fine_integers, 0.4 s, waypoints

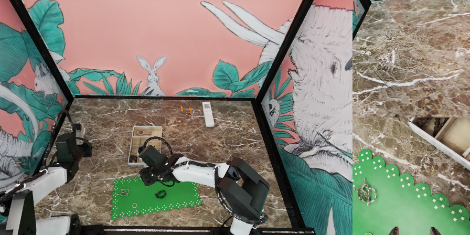R 218 59 82, 20 49 -85, 61 -74 -28, 28. L 358 351 118, 82 17 -55, 13 -99 -12, 24. Camera -111 -60 884, 63 -1 -78, 1 -100 2
21781,5908,8188,-25464,-8131,-4969,2840,35784,35145,11770,-26261,-838,-14031,2410

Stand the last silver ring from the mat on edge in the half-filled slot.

16542,7831,12340,-20938,-9882,-10344,2882,35802,35075,11829,-26311,-820,-14012,2388
